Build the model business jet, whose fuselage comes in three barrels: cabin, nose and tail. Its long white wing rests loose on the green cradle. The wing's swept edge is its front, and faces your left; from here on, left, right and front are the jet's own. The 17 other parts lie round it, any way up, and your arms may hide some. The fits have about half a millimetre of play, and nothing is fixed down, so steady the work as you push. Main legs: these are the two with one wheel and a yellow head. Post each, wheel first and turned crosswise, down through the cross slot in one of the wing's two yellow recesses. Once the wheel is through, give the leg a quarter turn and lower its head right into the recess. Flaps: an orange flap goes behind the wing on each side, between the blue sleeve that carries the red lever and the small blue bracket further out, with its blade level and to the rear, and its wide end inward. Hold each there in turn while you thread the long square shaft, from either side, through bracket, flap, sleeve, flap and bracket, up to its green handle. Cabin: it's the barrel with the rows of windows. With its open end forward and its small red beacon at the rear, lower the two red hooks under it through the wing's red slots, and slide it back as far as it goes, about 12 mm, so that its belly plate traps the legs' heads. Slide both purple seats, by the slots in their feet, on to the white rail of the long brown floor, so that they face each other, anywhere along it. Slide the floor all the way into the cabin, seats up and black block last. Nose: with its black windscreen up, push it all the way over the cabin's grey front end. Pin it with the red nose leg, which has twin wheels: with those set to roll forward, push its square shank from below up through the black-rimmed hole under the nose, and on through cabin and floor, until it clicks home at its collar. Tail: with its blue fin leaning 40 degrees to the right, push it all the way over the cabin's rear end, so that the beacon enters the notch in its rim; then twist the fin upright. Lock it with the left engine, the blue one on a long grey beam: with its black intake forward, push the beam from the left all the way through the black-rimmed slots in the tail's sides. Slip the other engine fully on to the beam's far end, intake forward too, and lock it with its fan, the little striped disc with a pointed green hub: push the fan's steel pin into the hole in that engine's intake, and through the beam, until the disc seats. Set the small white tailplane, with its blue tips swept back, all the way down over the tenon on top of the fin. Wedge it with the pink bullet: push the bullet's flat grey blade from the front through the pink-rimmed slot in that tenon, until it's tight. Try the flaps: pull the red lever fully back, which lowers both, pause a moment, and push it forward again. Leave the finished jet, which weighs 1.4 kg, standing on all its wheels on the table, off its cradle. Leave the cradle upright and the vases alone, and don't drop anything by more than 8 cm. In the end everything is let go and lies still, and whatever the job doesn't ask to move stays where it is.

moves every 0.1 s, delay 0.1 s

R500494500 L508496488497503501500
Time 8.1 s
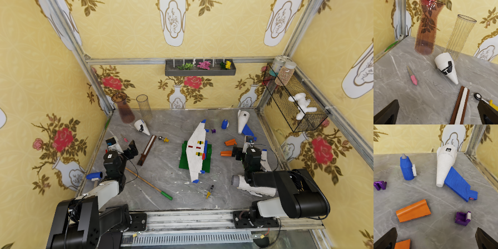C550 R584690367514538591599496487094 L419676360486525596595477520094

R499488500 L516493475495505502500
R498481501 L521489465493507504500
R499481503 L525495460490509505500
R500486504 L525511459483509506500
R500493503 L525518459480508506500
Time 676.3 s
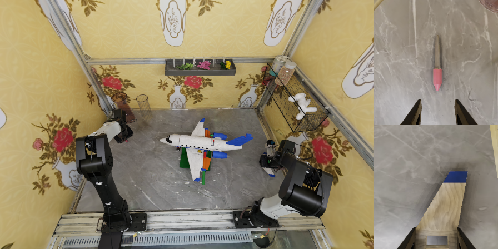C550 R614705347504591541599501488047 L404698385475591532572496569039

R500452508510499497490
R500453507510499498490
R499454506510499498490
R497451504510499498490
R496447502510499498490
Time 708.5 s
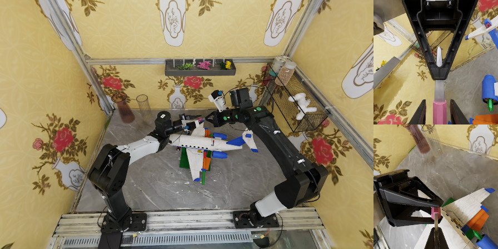C550 R525634368432560542569533564004 L520640373593498537526574438029

hold
hold
hold
hold
hold
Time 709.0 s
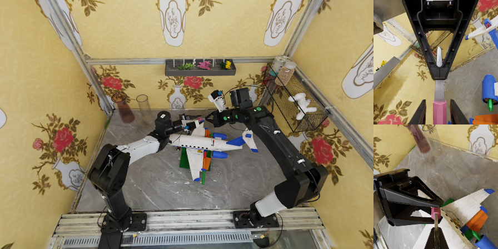C550 R525634368432560542568532565004 L520640373593498537526574438029

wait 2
L498500501501500500492
L496501502501500500492
L495502502500500500495
L495503502
L496503500
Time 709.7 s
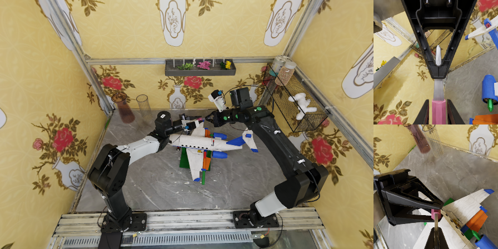C550 R525634368432560542569532565004 L520640373593498537526574438021

L497503500
L497503500
L497503500
L497503500501500500478
L497503500501500500478
L497503500501500500487
L497503500500500500487
L497503500500500500487
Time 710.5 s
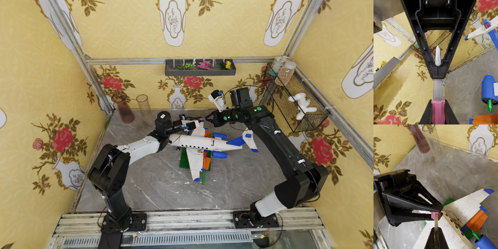C550 R525634368432560542569532565004 L520640373593498537526574438013

L498502501
L498502501
L498502501
L498502501
L499502501
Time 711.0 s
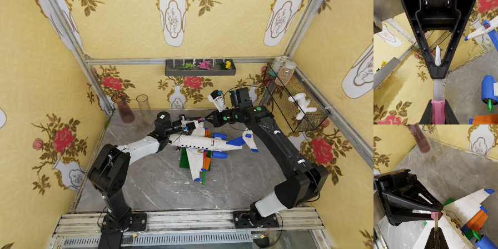C550 R525634368432560542568532566004 L520640373593497536526574438013

L499502501
L499502501
L499502501
L499503501
L499502501
L499502501
L499502501
L499502501
R501500501500500500523 L500502501
R500500501500500500523 L500502501
R500500500500500500517
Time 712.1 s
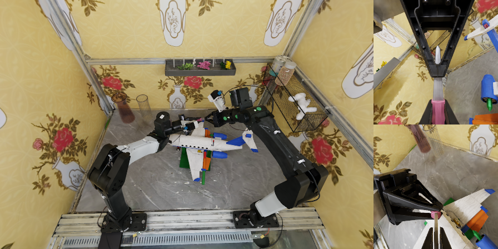C550 R526634368432560542569532565025 L518642373593499537526574437013

R497501499 L505496498
R502497496 L506494496
R508493494 L505494497
R508492492 L504494498
R507493492 L503494498
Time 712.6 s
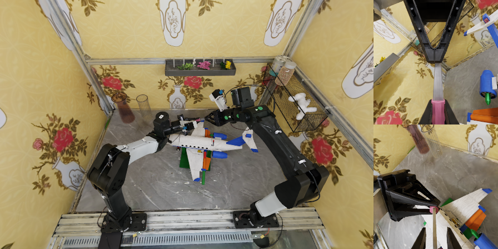C550 R527632368433560543570532564025 L518642374593499537526573437013

R503496491 L503494499
R502499492 L502494500
R503500493 L501494501
R504499493 L501495501
R503498493 L500497500
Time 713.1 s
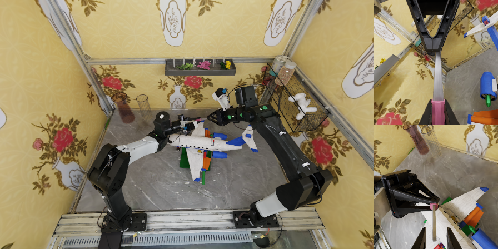C550 R529630367433560543570533564025 L519641373593499537526574438013

R503497493
R503497492
R505496492
R505496491
R506496491
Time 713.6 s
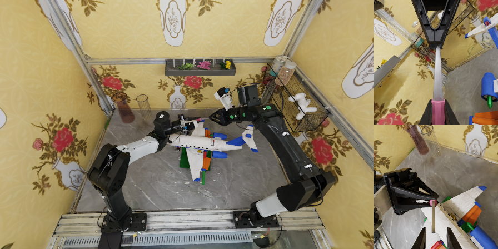C550 R531628366433560543570533564025 L519641373593498537526574438013

R505496490
R505496491
R505497491
R505497491
R506498491499499498500
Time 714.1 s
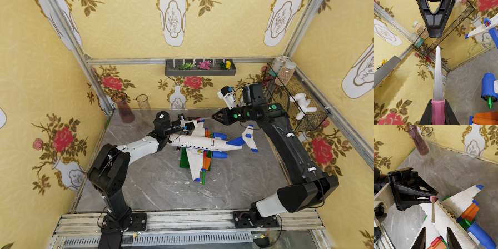C550 R534626364433560544570532564025 L519640373593498537526574438013

R507499491498500498500
R508499492498502497500 L508498496505496504490
R511501494498503497500 L516496491510492507490
R512502495497504496500 L522495487514488510490
R513503495497504496500 L520492487516485512490
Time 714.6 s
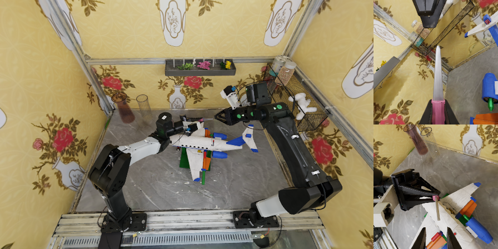C550 R537624362434560545572532562025 L524642371592500540525578443013

R512503496497505496500 L514490491518483513490
R512503495497505496500 L511492495519481513490
R515504495496507495540 L510496496519481514490
R519504496495510494540 L511499496519481514490
R522505496495511493522 L511500496519481514490
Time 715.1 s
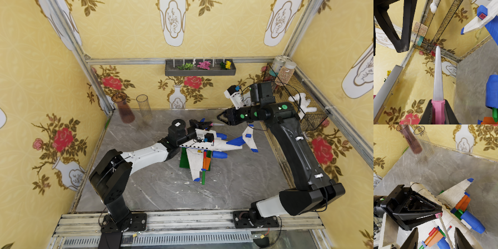C550 R541623361440564548577530557064 L534641365583504555520591463013

R523506496494512493500 L510502497519480514490
R530509494493516491500 L511506498519480514490
R536512493491520489500 L512511499519480514490
R542515492490523488500 L515516500519480514490
R544517492490525487500 L516516500519480514490
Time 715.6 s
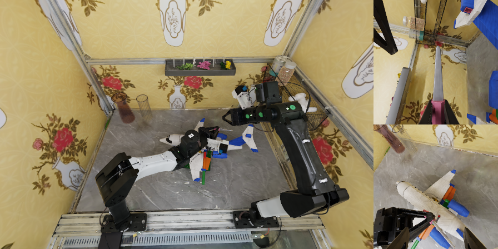C550 R551623360456571555589525539065 L541646360571505570508599486013

R546520492490525487500 L515508501516484510490
R546522492490526487500 L513500502513488506490
R545525492490525487500 L510493505509492502490
R540528492490522488500 L510491504506494500490
R535530493489519489500 L509494504504496499490
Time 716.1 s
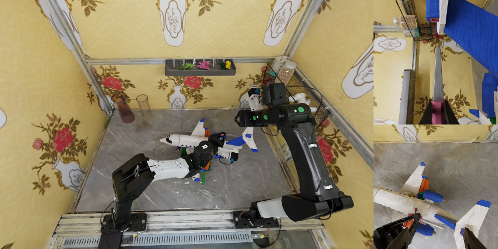C550 R566627358482579559598515511065 L548650359562502579499600498013

R530528494490516491500 L506497503503497500490
R525524495492513492500 L504499501
R520523495493511493500 L502499501
R517520494493509494500 L502498501
R515517495494508495500 L502498501
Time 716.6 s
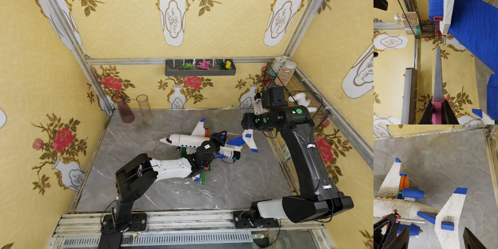C550 R573632358496583556600508496065 L549650359560501580499600499013

R514517495494507495500 L502498501
R514518495494507495500 L502498500
R513518495494506495500 L502499500
R511516495495505496500
R509513496495504496500
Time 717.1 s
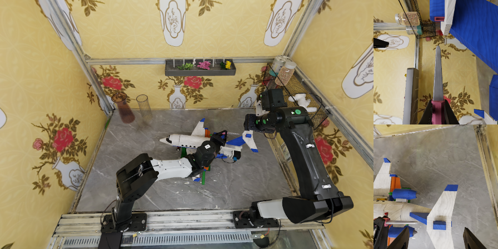C550 R577634357502584554599505489065 L550649360560500580499600501013

R506512497496503497500
R505511497496502497500
R505511497496502497500
R505511497496501497500
R504509498496501498500
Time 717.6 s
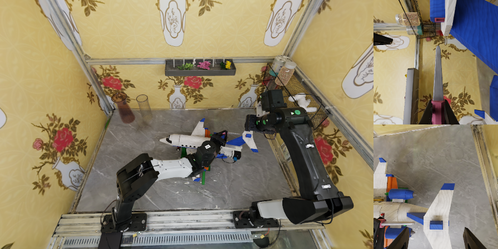C550 R578636357504585553599503487065 L550649360560500580499600501013

R502506498497501498500
R502504499
R501504499
R500503500
R499503500
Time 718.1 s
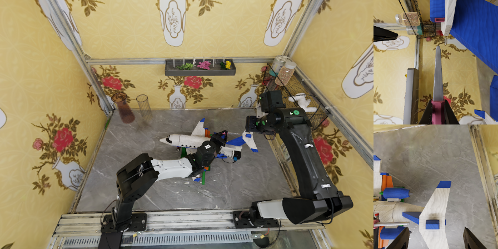C550 R579637356506585552599501486065 L550649360560500580499600501013

R499502501
R499502501
R499502501
hold
hold
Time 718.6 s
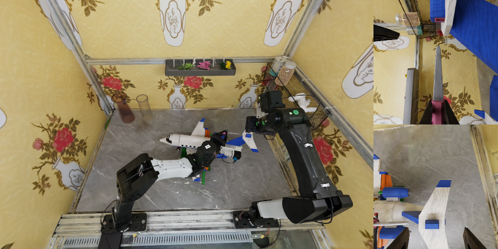C550 R579637356506586551599501486065 L550649360560500580499600501013

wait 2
L502500499501501500490
L505501499
L508501499502502500490
L509501498503502500490
L508500497503502500490
L508499497
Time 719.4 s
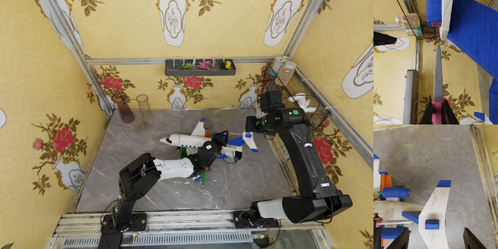C550 R579637356506586551599501486065 L552651360560499580498600502013

L507497497
L507497498
L506498498
L506499498
L506500498
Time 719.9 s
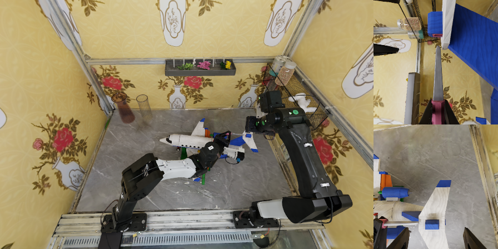C550 R579637356506586551599501486065 L555650359561498579499600503013

L506501498
L504501499
L502502500
hold
hold
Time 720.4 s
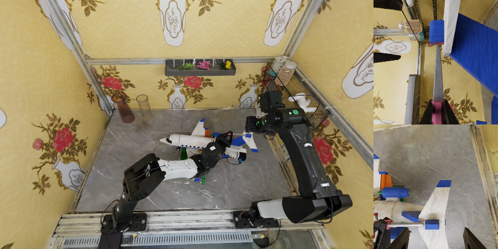C550 R579637356506586551599501486065 L556650359562497579500600504013

hold
hold
L500502500499500501505
L501501500
L501501500498500501500
L501501499497500501500
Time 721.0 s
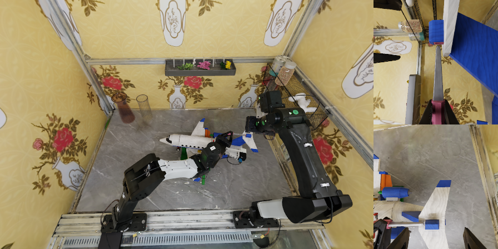C550 R579637356506586551599501486065 L556649359561497579499600504013

L501502499497500501500
L502502499
L503500499
L503500499
L503501499
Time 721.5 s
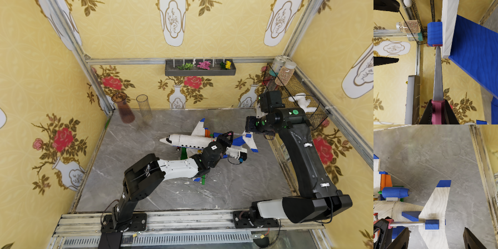C550 R579637356506586551599501486065 L557650359561499579498600503013

L504502498
L505502498
L505502498
L506502497
L507502496
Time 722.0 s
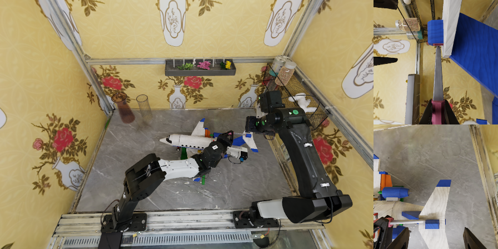C550 R579637356506586551599501486065 L557650360559499580497600503013

L508502495499503499500
L508501495499503499500
L508501495499503499500
L507501494499503499500
L507501494499503499500
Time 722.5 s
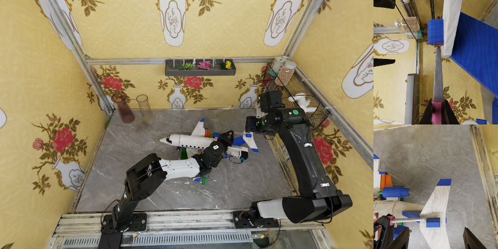C550 R579637356506586551599501486065 L558650360559499581497600503013

L507500494499504499500
L507500494499504499500
L506500494499504499500
L506500494499504499500
L506499494499504499500
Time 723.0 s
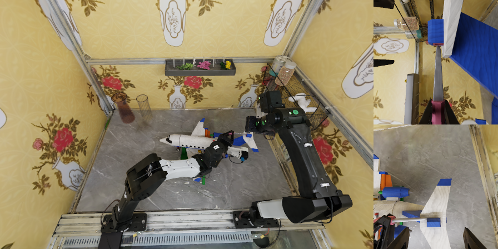C550 R579637356506586551599501486065 L558650360559500581498600502013

L506499495499503499500
L505499495500503499500
L505498495500503499500
L504497495
L503497496
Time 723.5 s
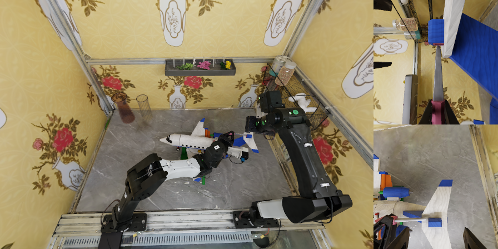C550 R579637356506586551599501486065 L558651360559501580497600501013

L503497496
L503496496
L503497496
L503497496
L502497497
L502497497
L502497497
L502497497
L502497497
L502497497
L502497497
L502497497
L502497497
L501497497
L500497496
L498497497
L496497498
L494496499500501500500
L493496500
L491496500
L490496500
L489495500
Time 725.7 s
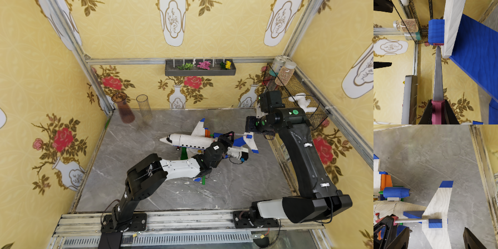C550 R579637356506586551599501486065 L558651359561500580499600501013

L488495500
L488495501
L488496502500498502500
L488496503500497502500
L488496504500497502500
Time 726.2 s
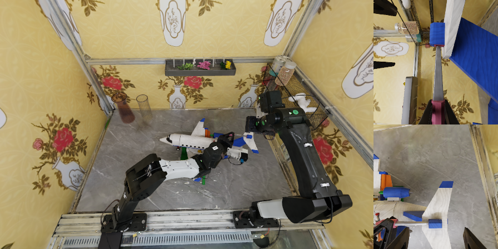C550 R579637356506586551599501486065 L558651358562500578499600501013

L488496504500497502500
L488496504500497502500
L487497506500495502500
L487501508500493503500
L488501509500493502500
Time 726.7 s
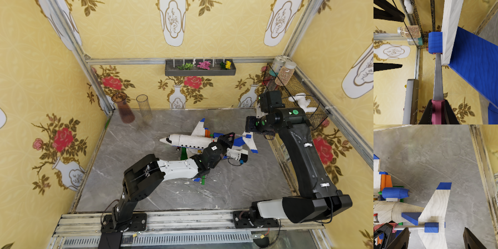C550 R579637356506586551599501486065 L558650357565500576499600501013

L489501510500493502500
L490502510500493502500
L492502509500494502500
L493503508500495502500
L495503507500496501500
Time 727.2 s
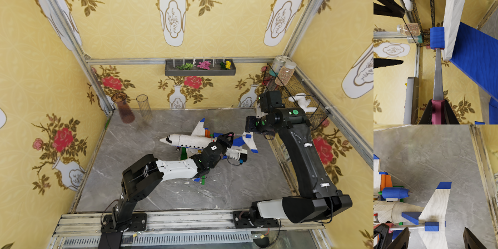C550 R579637356506586551599501486065 L557649357563500578498600501013

L496503506500497501500
L498502504
L500503502
L501502501
L501502501
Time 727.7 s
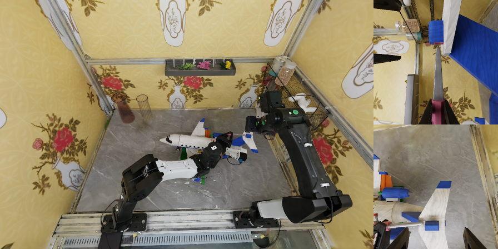C550 R579637356506586551599501486065 L556650358561501579497600501013

L501502500
L501501500
L501501500
L501501500
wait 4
L501501500500501500490
L501501500500503500490
L501501500500504500490
L501502500500505500490
L499502501500504500490
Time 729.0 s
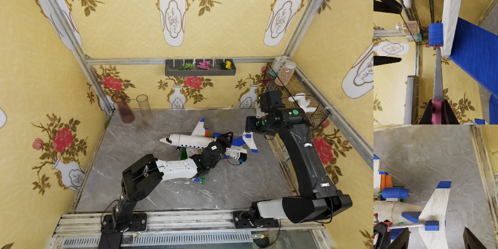C550 R579637356506586551599501486065 L557650358563501578497600501013

L498502502500504500490
L498501501500504500490
L498500501500505500490
L498500500500503500490
L498500500
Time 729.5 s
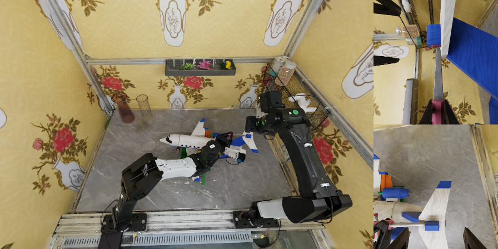C550 R579637356506586551599501486065 L557650358566501575497600501013

L498500499
L498500499
hold
hold
hold
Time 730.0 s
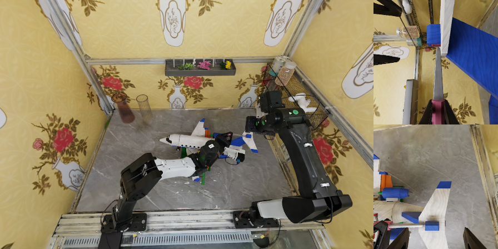C550 R579637356506586551599501486065 L556650358567501575497600501013

hold
L501500499
L503500498500501500490
L503500498
L504500498
L504500498
L504500498
L505500498
L506500498
L506500498
L506500499
L506500500
L507500500
L506500500
L506500500
L506500500
L506500500
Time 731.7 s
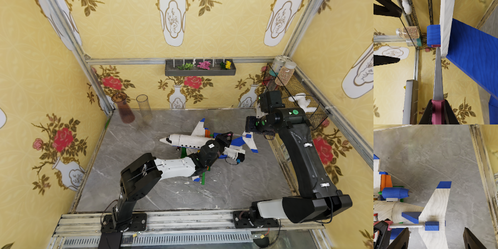C550 R579637356506586551599501486065 L557650358567501574497600501013

L505501500
L503505501
L503507500
L502506500
L502505500
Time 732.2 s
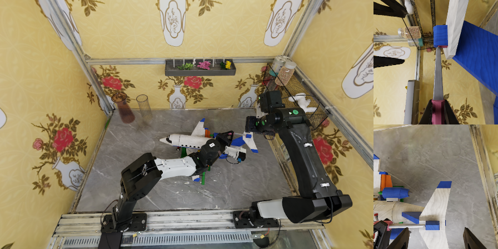C550 R579637356506586551599501486065 L557649358567501574498600501013

L501504499
L501502499
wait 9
L500501498
L500501498
L500501498
L500501497
L500501497
L500501496
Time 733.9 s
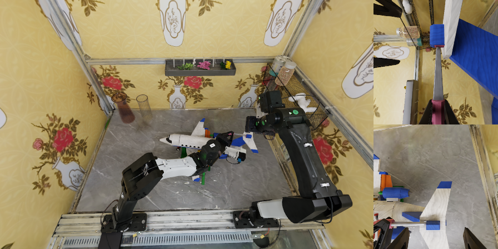C550 R579637356506586551599501486065 L557650359566501575497600501013

L500501497
L500502497
L500501497
L500501497
L500501498
